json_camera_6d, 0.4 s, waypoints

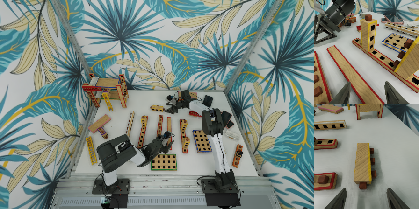R 76 25 1081, -86 18 48, 18 -77 61, 64. L 80 226 880, 65 -30 70, 72 55 -43, 53. Camera 896, 2 -62 -78
{"right": {"position": [0.076, 0.025, 1.081], "rotation": [-0.483, -0.613, -0.626, 0.180, -0.769, 0.614], "gripper": 0.064}, "left": {"position": [0.080, 0.226, 0.880], "rotation": [0.254, -0.780, -0.572, 0.716, 0.549, -0.432], "gripper": 0.053}}

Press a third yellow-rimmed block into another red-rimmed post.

{"right": {"position": [0.073, 0.023, 1.079], "rotation": [-0.481, -0.614, -0.626, 0.178, -0.767, 0.616], "gripper": 0.065}, "left": {"position": [0.080, 0.225, 0.880], "rotation": [0.253, -0.780, -0.572, 0.716, 0.549, -0.431], "gripper": 0.054}}
